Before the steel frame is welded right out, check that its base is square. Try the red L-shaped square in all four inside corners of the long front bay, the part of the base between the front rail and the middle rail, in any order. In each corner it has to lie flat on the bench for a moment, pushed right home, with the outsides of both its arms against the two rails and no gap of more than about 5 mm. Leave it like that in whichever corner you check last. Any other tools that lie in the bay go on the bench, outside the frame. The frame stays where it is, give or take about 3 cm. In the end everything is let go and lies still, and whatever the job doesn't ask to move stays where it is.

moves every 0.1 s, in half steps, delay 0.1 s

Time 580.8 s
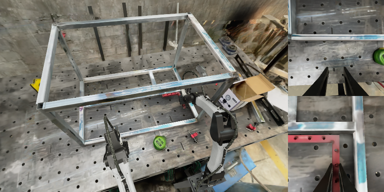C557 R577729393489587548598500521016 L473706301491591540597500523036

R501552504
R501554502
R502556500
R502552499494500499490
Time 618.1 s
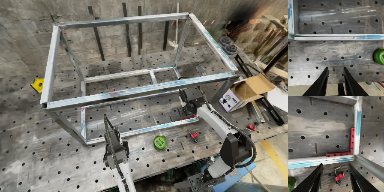C557 R573712359512593535595479522059 L473706301491591540597500523036

done
